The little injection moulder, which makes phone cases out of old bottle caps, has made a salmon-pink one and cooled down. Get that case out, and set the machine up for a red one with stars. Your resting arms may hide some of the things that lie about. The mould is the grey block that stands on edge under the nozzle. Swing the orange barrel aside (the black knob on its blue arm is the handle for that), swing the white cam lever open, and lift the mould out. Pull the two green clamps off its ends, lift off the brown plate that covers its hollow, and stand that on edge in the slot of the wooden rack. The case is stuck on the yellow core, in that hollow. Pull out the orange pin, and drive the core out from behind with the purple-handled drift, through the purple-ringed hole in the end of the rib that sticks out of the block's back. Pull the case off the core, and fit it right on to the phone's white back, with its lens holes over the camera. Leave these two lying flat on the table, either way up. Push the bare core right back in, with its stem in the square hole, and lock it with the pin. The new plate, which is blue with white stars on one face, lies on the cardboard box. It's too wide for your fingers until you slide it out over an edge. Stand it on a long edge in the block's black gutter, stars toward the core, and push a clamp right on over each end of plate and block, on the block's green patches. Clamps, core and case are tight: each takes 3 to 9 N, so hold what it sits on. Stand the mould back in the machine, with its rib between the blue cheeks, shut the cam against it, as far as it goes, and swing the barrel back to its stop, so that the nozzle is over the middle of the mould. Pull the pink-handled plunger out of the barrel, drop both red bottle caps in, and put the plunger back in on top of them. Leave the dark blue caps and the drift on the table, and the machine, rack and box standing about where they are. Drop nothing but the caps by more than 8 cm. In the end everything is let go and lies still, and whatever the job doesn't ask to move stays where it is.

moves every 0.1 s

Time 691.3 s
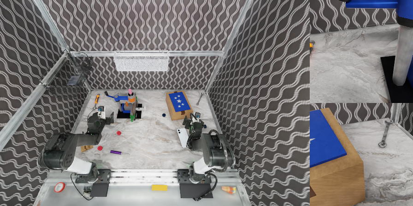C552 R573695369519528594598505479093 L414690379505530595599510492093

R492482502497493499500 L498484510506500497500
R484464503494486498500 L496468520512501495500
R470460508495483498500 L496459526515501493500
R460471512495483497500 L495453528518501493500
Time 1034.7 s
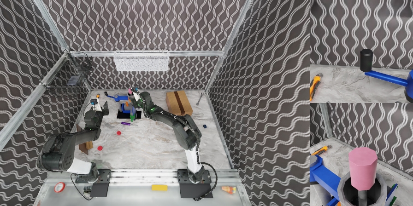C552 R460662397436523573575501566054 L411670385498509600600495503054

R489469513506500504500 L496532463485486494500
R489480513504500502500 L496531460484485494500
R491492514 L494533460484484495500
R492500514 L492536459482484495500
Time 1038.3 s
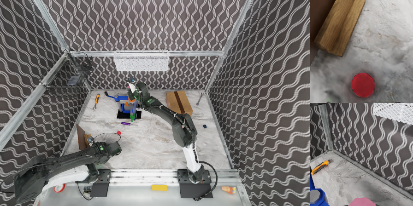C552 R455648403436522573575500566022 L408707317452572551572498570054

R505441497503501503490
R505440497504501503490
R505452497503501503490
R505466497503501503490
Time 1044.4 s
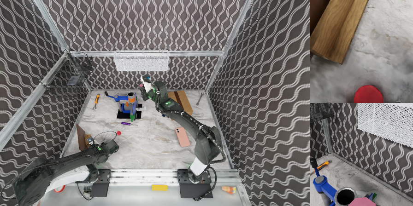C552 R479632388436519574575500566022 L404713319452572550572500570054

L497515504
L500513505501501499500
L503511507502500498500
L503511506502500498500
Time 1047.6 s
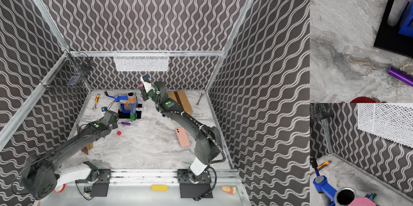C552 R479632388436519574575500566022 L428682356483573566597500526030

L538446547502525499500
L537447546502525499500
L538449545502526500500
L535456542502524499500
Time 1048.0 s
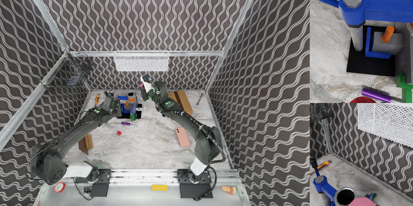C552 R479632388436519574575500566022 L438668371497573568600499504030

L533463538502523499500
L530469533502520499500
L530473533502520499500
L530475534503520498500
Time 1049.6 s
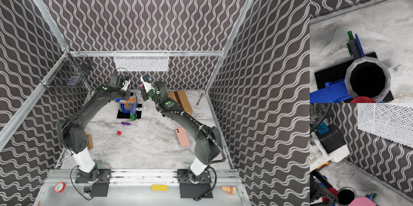C552 R479632388436519574575500566022 L457660395524576560593499464030

L509480511506504497500
L507481509506503496500
L506481507506503496500
L505481507506502496500
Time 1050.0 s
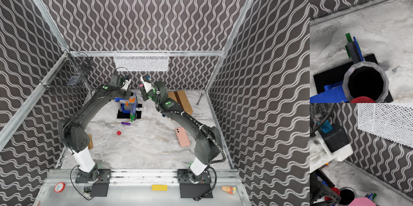C552 R479632388436519574575500566022 L458660395525576560593499462030

L505481507506502497500
L506481507506502497500
L505483507506502497500
L504488506504501498500
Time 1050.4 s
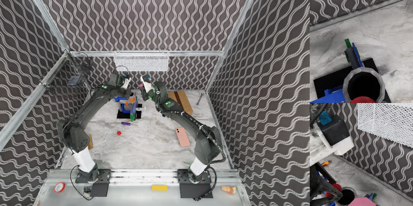C552 R479632388436519574575500566022 L458657396527574562592499461030

L502493504503501498500
L501494503
L501498502
hold
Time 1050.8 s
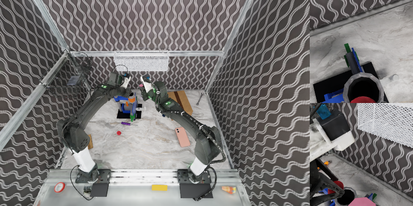C552 R479632388435519574575500566022 L459655397529572563592498460030

hold
hold
hold
hold
L503509506
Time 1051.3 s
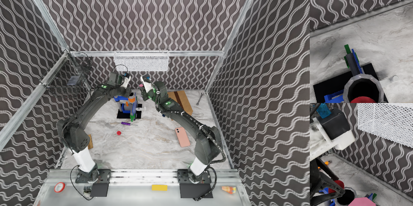C552 R479632388435519574575500566022 L459655398529571564592498460030

L505517513501499500500
L505525513
L504531510
L502524505
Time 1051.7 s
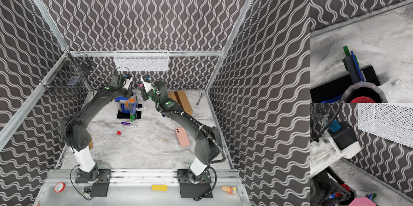C552 R479632388435519574575500566022 L460661400529571564592498460030

L502513504
L502505503
L501505502
L500506500
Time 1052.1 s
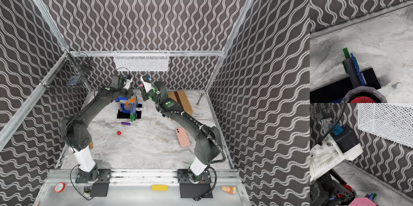C552 R479632388435519574575500566022 L461661401530570565592498460030

L500507499
L500507499498500501516
L500506499498500501516
L500504500498500501511
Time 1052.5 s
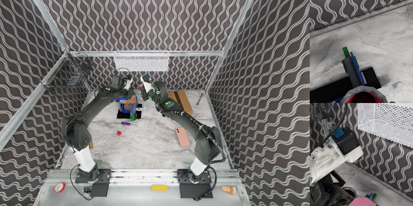C552 R479632388435519574575500566022 L461662401529570565592498460045

L500503499
hold
L499498499
L495479488501500500500
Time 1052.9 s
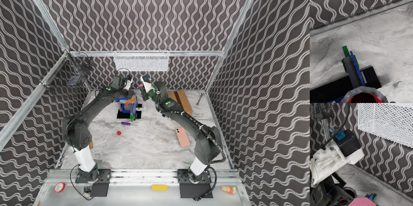C552 R479632388435519574575500566022 L461664401529571564592498460045

L491460478502500499500
L487472470502499499500
L485484465502499499500
L485501467
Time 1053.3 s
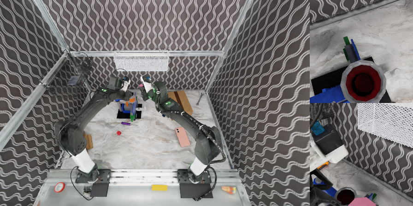C552 R479632388435519574575500566022 L457661393529573562592498460045

L486515471
L487519474503499499500
L486516474505498498500
L491499485508498497500
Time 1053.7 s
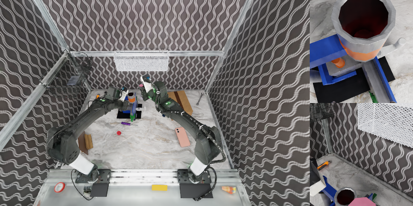C552 R479632388435519574575500566022 L452673382527577558592498461045

L491497487509498497510
L490500486509498497510
L486512477507498497506
L489505484506498497500
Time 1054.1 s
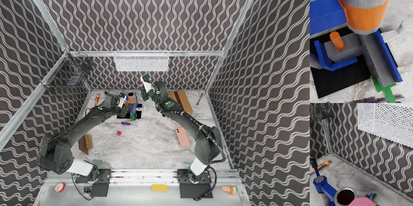C552 R479632388435519574575500566022 L449678375527576560592499461055

L489503486507498497500
L489505486507498497500
L485514478506497497500
L488507485505498497500
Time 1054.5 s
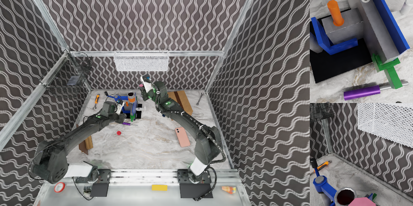C552 R479632388435519574575500566022 L445686367526576560592499461055

L489506486506498497500
L488508486507497497500
L486516477506498497500
L489510485505498498500
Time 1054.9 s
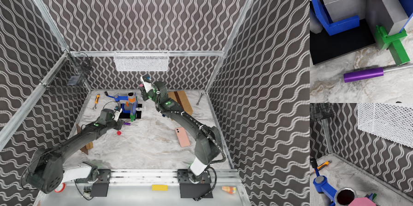C552 R479632388435519574575500566022 L441693359526575560593499462055

L490508487506498497500
L490509486506498497500
L487517479505498498500
L490511485504498498500
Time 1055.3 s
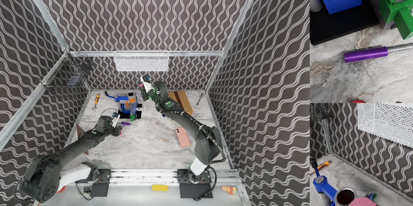C552 R479632388435519574575500566022 L438699353526575561593499463055

L492507489505498498500
L492505492505498498500
L491506491505498498500
L492506492504498498500
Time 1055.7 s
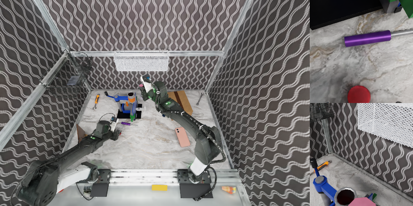C552 R479632388435519574575500566022 L436704348525575562593499464055

L494504494504498498500
L496502496504499498500
L496501497504499498500
L496501497504499498500
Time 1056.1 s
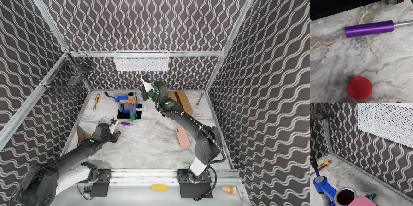C552 R479632388435519574575500566022 L434706345525574562593499464055

L496501497503499498500
L496501497503499498500
L497500498503499498500
L499499499503499499500
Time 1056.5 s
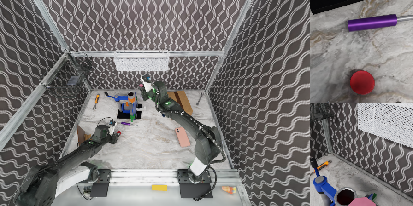C552 R479632388435519574575500566022 L433708344524574562594499465055

L500497501503500499500
L500496502503500498500
L500496502503500498500
L500496502503500498500
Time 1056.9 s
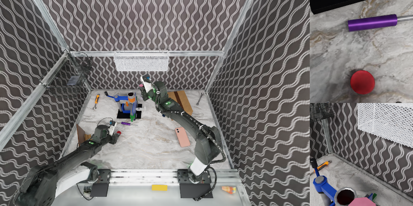C552 R479632388435519574575500566022 L433708344524574563594499465055

L500497501
hold
hold
hold
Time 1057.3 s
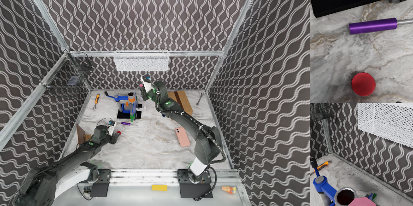C552 R479632388435519574575500566022 L432707344525572565594499466055

hold
L501505502
L502509505
L502512507
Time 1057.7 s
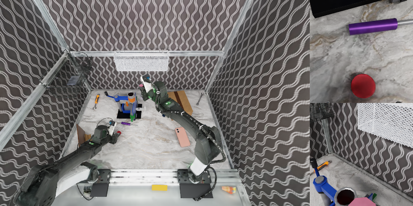C552 R479632388435519574575500566022 L433709345525572564594498465055

L502513508
L503510509
L503509510
L503509509
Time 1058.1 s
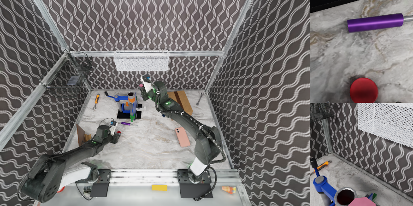C552 R479632388435519574575500566022 L433713346525573564594498466055

L503509509
L503510508
L503510507
L502509507
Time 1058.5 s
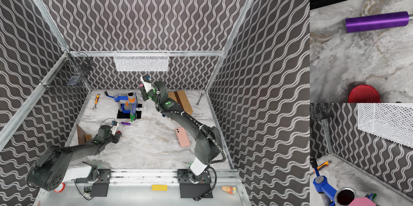C552 R479632388435519574575500566022 L434716348525573564594498466055

L502508506502500500500
L502509505
L501512503
L501509502
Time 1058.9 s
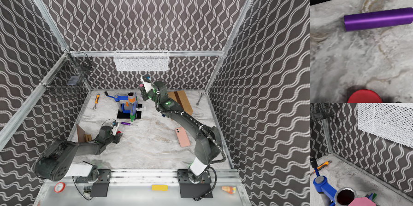C552 R479632388435519574575500566022 L434719349525572564594498465055

L501505502
L500505499
L500505498
L500505498
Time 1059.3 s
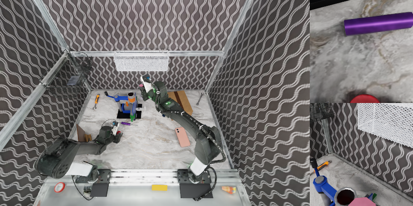C552 R479632388435519574575500566022 L434719350526570566594498465055

L500505498
L500505498498500501469
L500505497497500501469
L499505497497500501483
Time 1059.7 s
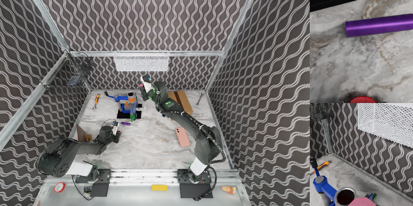C552 R479632388435519574575500566022 L434719351525570567594499466031

L499505496497500501494
L499505497497500501494
L499505496497500501494
L499504497497500501504
L499504496
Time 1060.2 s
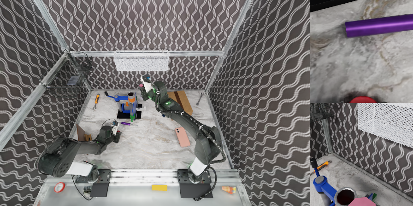C552 R479632388435519574575500566022 L434719351525570567594499466031

L502482499
L505460501498501500500
L509449512
L513446524501501499500
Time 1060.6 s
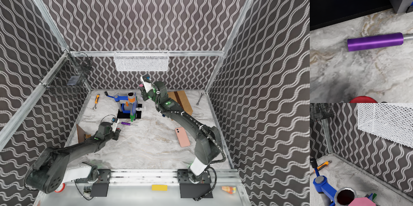C552 R479632388435519574575500566022 L435711352525572565594498466031

L516452531
L519452534
L521445537500502500500
L521440539
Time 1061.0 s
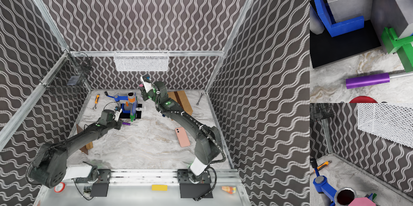C552 R479632388435519574575500566022 L442694365526574562593498464031

L519438538
L520439536
L520439535
L519438534502501500500
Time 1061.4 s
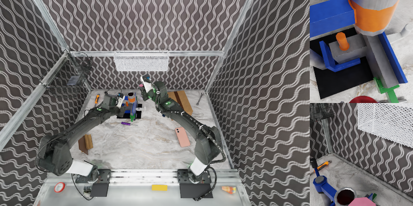C552 R479632388435519574575500566022 L448678376527574562593498463031

L518437535
L517437534502501500500
L518437535503501500500
L519438535504502499500
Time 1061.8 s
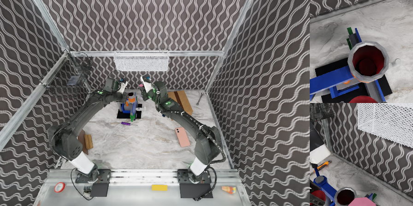C552 R479632388435519574575500566022 L454659389527573562593498462031

L514463524503502500500
L509486512
L505504502
L506503504
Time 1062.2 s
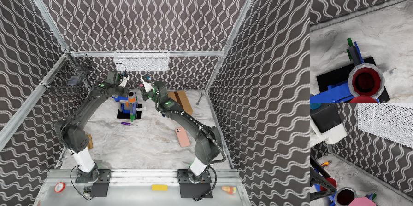C552 R479632388435519574575500566022 L457653395527575561593497462031

L507501507504502499500
L507499509505502499500
L508497511506502498500
L508496512507501498500
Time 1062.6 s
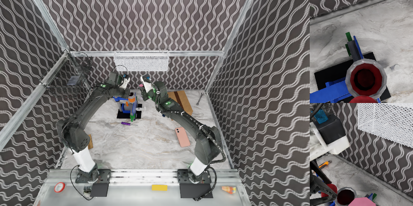C552 R479632388435519574575500566022 L457657395526577558593497462031

L507493512508501498500
L507490511508501498500
L507487511509502497500
L507486510509502497500
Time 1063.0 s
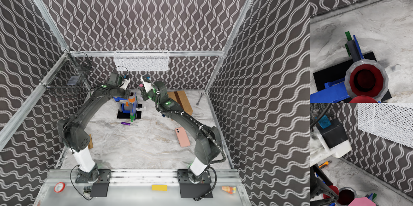C552 R479632388435519574575500566022 L457659395526577558593497462031

L507486510508502497500
L507485509508501498500
L506484509508501498500
L505486507507501498500
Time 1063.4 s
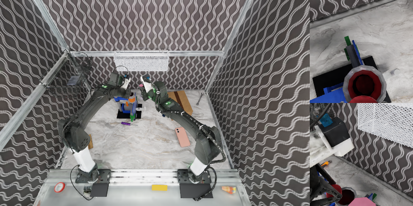C552 R479632388435519574575500566022 L458658397527575561592498462031

L503489505505501499500
L501492502503501499500
L500495500
L499496499
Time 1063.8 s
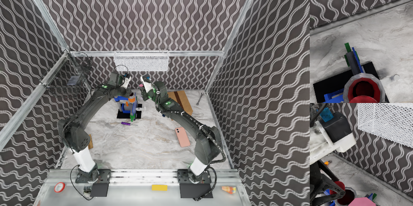C552 R479632388435519574575500566022 L459656398528572563592498461031

L499496499
L499497499
L499497499
L499497499
L499497498
L500497498
L500497499
L500497499
L499497499
L499497499
L499497499
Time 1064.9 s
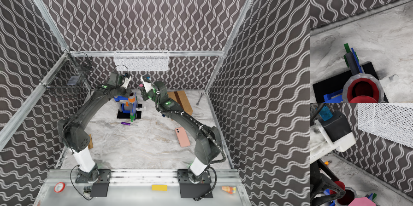C552 R479632388435519574575500566022 L459656398529572563592498460031

hold
hold
hold
hold
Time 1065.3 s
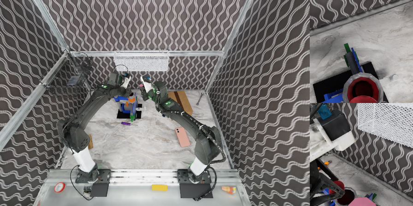C552 R479632388435519574575500566022 L459655397529572563592498460031

hold
L503509507
L506517515501499500500
L506524515
L505531515
L503534512
